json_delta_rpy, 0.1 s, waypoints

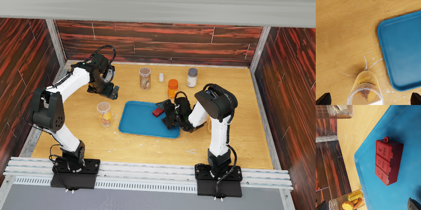R 302 -46 64, 59 67 -44, -29 -33 -90, 92. L 299 207 180, 39 -15 -91, -34 -94 1, 91. Camera -606 -72 1093, 68 3 -73, 5 -100 1

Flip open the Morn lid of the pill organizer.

{"right": {"position": {"x": 0.8, "y": 1.1, "z": 4.8}, "rotation": {"roll": 0.7, "pitch": -0.8, "yaw": 0.2}, "grip": 1.00}, "left": {"position": {"x": 0.0, "y": -0.3, "z": 0.7}, "rotation": {"roll": 0.0, "pitch": -0.5, "yaw": -0.5}, "grip": 1.00}}
